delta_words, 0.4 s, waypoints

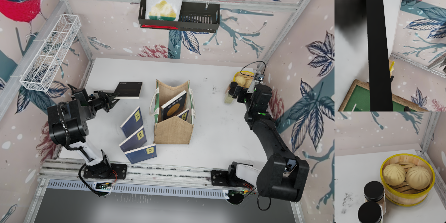R 413 680 517, 22 40 89, 97 -2 -23, 93. L -249 784 533, 74 26 62, -2 -91 40, 24. Camera 889, 2 87 49, 100 -3 0

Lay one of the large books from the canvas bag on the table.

R left 74 up 22 near 42 tipnear 14 ccw 14 tipright 6 close 8 L left 5 down 66 near 15 tipnear 14 ccw 4 tipleft 1 open 26
